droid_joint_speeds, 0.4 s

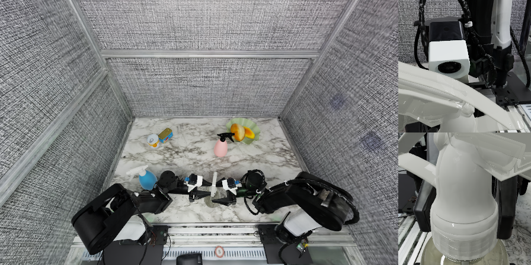R joints 40 94 12 75 -53 -3, 143 -1 127, -7 99 -10, 100 7 -1, 61. L joints -38 83 13 72 55 0, 144 12 181, -8 -100 1, -100 8 -2, 30. Camera -55 65 796, 64 0 -77, -1 -100 0

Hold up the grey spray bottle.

[-0.01, 0.02, 0.00, 0.02, -0.01, 0.00, 0.79, 0.01, 0.02, 0.00, 0.04, 0.01, -0.01, 1.00]
